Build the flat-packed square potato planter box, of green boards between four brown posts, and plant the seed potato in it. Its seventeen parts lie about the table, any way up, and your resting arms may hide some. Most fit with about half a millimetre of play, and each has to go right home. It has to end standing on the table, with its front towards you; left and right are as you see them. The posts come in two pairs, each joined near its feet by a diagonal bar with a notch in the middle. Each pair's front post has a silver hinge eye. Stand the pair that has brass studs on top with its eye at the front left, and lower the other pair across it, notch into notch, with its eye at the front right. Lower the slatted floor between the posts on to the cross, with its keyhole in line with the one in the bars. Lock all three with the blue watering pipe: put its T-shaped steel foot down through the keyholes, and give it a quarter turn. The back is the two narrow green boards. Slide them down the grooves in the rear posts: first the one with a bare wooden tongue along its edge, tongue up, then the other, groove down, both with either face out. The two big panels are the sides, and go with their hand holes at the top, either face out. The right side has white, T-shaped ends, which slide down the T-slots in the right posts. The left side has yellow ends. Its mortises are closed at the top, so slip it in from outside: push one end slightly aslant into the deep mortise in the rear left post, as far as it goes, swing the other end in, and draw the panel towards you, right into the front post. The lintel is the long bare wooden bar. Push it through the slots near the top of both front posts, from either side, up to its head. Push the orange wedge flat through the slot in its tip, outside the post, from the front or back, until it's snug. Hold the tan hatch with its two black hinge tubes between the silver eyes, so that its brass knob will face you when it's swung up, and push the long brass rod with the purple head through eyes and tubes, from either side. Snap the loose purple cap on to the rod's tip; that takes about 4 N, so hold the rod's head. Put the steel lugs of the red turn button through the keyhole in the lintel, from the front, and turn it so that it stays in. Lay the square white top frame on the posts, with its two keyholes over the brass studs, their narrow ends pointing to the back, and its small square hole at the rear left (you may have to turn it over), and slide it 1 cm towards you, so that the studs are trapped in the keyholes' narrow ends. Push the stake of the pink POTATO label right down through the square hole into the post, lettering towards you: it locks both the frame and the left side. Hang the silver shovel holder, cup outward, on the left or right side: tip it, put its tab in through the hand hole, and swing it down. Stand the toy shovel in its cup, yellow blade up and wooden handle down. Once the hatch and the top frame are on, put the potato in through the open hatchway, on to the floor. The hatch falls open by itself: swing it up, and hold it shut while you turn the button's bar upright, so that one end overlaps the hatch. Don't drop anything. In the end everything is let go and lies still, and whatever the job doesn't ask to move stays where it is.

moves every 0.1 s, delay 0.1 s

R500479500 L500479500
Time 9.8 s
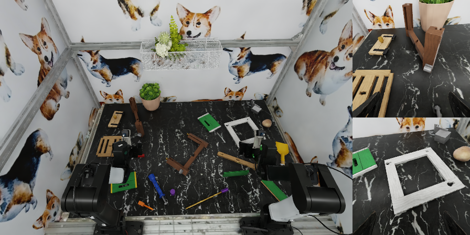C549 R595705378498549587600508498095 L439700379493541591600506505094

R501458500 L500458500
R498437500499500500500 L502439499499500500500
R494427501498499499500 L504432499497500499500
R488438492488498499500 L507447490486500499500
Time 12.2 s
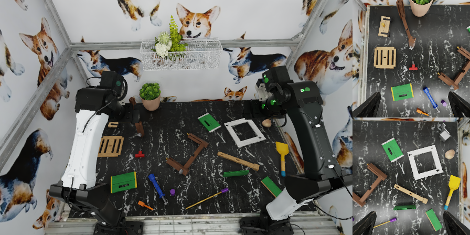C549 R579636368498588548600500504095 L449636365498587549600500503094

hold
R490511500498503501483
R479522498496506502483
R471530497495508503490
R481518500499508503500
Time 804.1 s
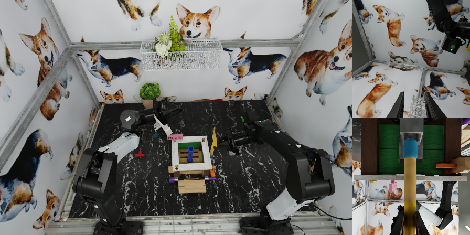C549 R541676357410543497504502400015 L505626369596475508525597501028

hold
hold
hold
hold
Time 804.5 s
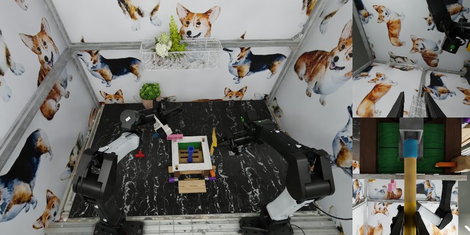C549 R541676357410543497504502400015 L505626369596475508525597501028

R500503500
R500503500
R500502500
hold
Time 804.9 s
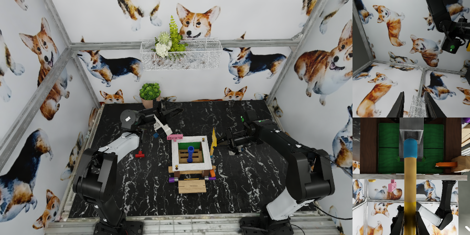C549 R541676357410544497504502400015 L505626369596475508525597501028

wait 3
R501503500
R503506501
R503507501
R503509501500500501490
R503509500
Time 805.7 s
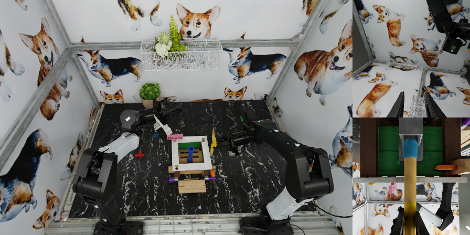C549 R541677357410544496504500400015 L505626369596475508525597501028

R503508499
R503506499
R503504499
R503503500
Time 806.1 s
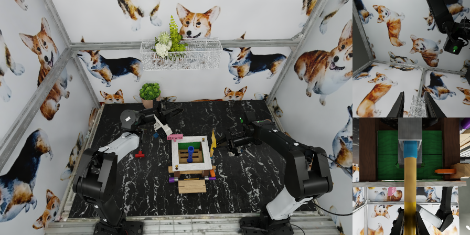C549 R541678357410544496505500400015 L505626369596475508525597501028

R503503500
R503503500
R502502499
hold
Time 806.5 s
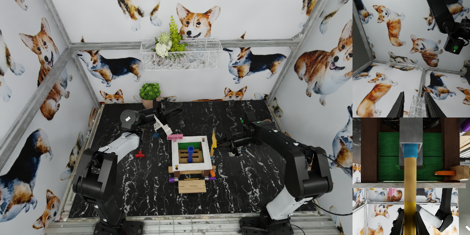C549 R541679357410544496505501400015 L505626369596475508525597501028

hold
hold
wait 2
R499504500
R499508500
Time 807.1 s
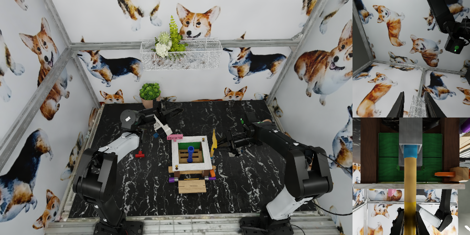C549 R542679357410543496505501400015 L505626369596475508525597501028

R499511500
R499512501
R499509502
R499508502
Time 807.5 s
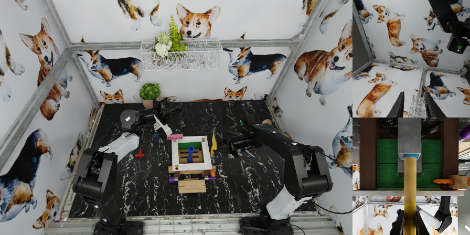C549 R542683357410543496505501400015 L505626369596475508525597501028

R498508501
R498508501
R498509501
R498509501
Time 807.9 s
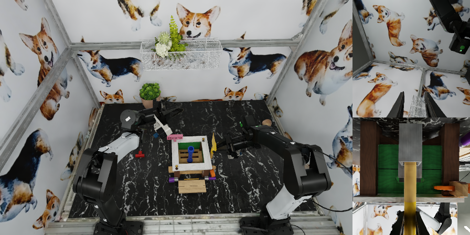C549 R542685357410543496505502400015 L505626369596475508525597501028

R498509500
R498507500
R498504501
R498502501
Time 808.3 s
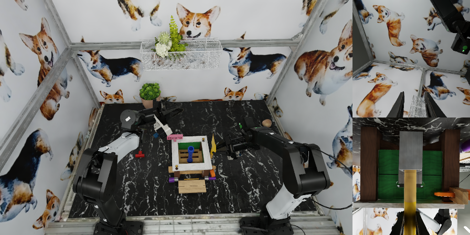C549 R542687357410543497505502400015 L505626369596475508525597501028

hold
hold
hold
R500502501
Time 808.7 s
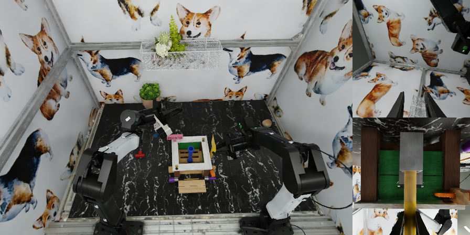C549 R542687357410543497505502400015 L505626369596475508525597501028

R502503501501500499490
R501503501501500499514
R501502500501500499511
R500503500500499499509
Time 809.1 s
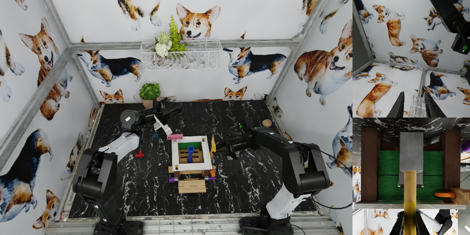C549 R541687357410543497504502400021 L505626369596475508525597501028

R501503500
R501502499
hold
hold
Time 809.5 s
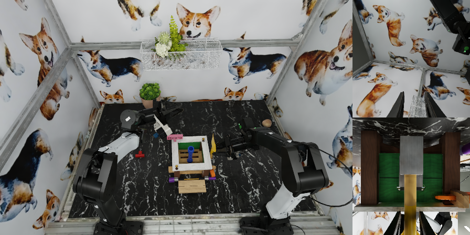C549 R542688357410543496505501400026 L505626369596475508525597501028

hold
R500498501
R500498502
R500498502
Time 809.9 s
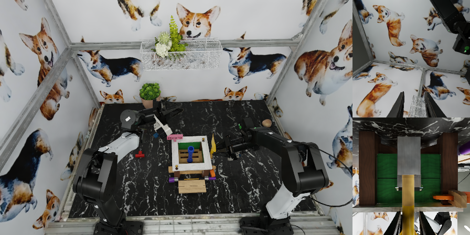C549 R542688357410543495505501400026 L505626369596475508525597501028

R500498502
hold
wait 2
R504498500
R508496500
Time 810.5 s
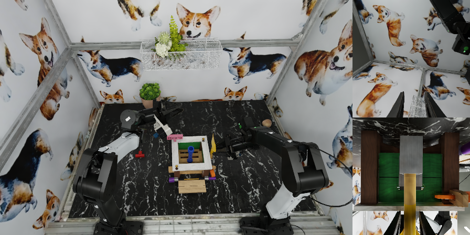C549 R542688357410543496505501400026 L505626369596475508525597501028

R519491501
R529487500
R535491503502499494508
R537499503503497489508
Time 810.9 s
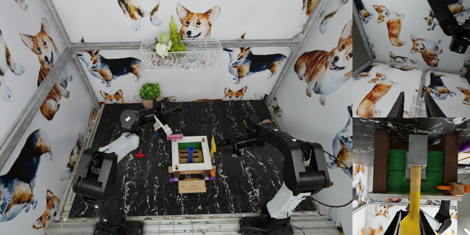C549 R548684360410544499504505400027 L505626369596475508525597501028

R533509504504494482510
R532516506506493478506
R531520508507493476507
R533521511507493475500
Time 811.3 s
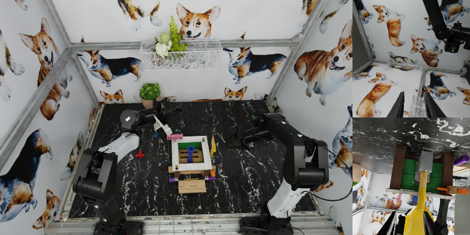C549 R558683365418558501508514401038 L505626369596475508525597501028

R535521514508494474507
R535521516508494473506
R536521516509494473506
R536521517509494473500
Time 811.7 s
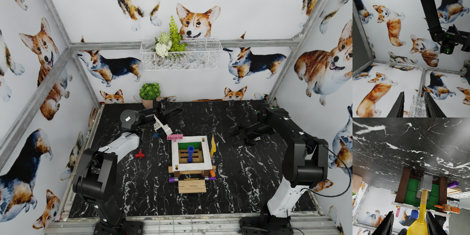C549 R567687370434575505518522404047 L505626369596475508525597501028

R537521518509495473508
R538520520510495473506
R538519523511495472506
R539518526512495472500
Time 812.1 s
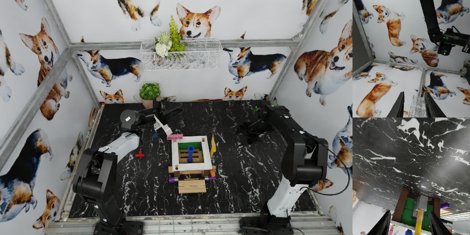C549 R576691374454589509529525408055 L505626369596475508525597501028

R539518528513494472505
R539517529514494472500
R539516529514494472508
R539517529514495471507
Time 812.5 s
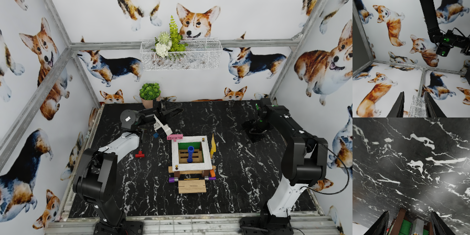C549 R585694381476595519541527413060 L505626369596475508525597501028

R539519527513495471505
R538519526513495471500
R538516528513495471500
R538515529514494471500
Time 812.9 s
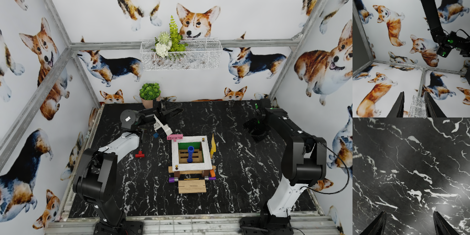C549 R596699387499596530552526419066 L505626369596475508525597501028

R538513530515494471500
R538513530515495471500
R539512531515495471500
R540509533516496471500
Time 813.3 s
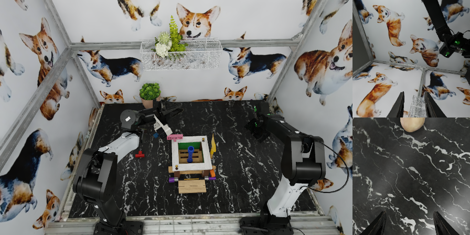C549 R605703393519589541564520426066 L505626369596475508525597501028

R540508532516496471500
R541505532517496471500
R532501525514498478500
R530498524514499479500
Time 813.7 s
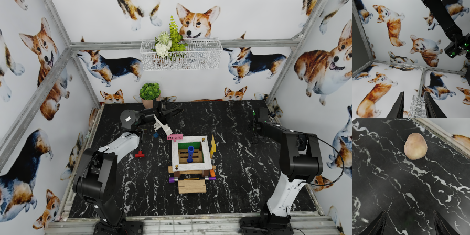C549 R614708400536577552573512432066 L505626369596475508525597501028

R527496523514498480500
R526499520513499481500
R521501513510500486500
R519498512509500487500
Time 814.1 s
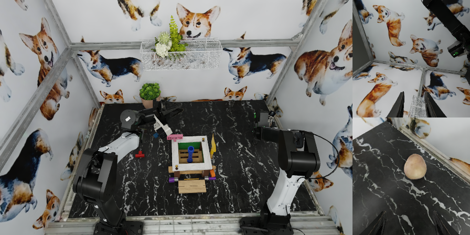C549 R620709405545566560577506436066 L505626369596475508525597501028

R516496512509500488500
R516498510509501489500
R515501507508501490500
R515502506507501491500
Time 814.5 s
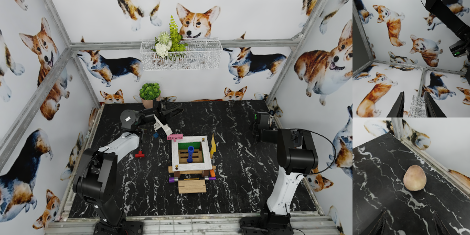C549 R623709408549558565579502438066 L505626369596475508525597501028

R515501506507501491500
R514500506507501491500
R511500503506501493500
R508500501505502495500
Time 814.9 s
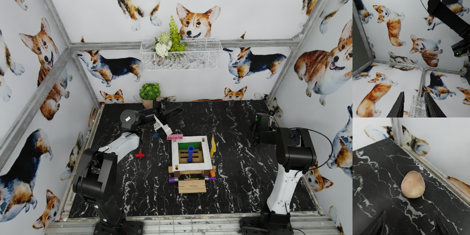C549 R626710410552553568580499440066 L505626369596475508525597501028

R507499500505502497500
R506500499504502498500
R506502498504503498500
R506503498503503498500
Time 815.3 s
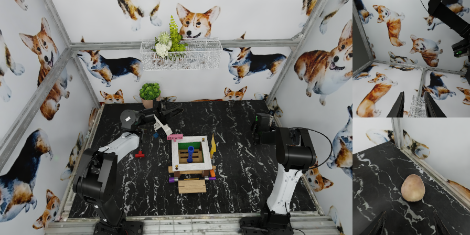C549 R626709411552550569580499440066 L505626369596475508525597501029

R505502499503502499500
R503500500502501499500
R502497501
R501497501
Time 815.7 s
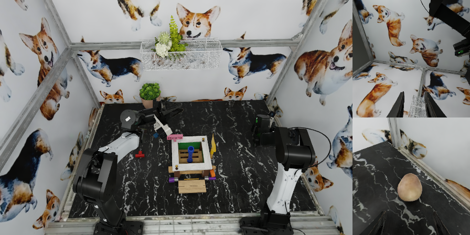C549 R628710410554549569579499439066 L505626369596475508525597501029

hold
hold
hold
hold
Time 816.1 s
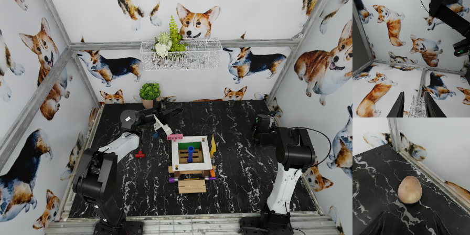C549 R628709411554547569579499439066 L505626369596475508525597501029

R504508505499501501500
R507514510
R509516513499501502500
R510509517
R508500518
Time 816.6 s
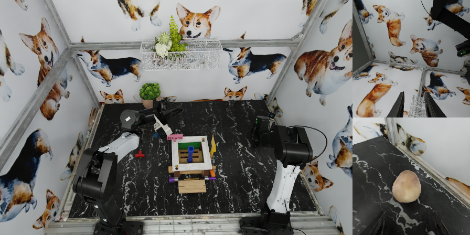C549 R630716411555550566578497437066 L505626369596475508525597501029

R506497519503499501500
R503498515
R502499513
R502499513
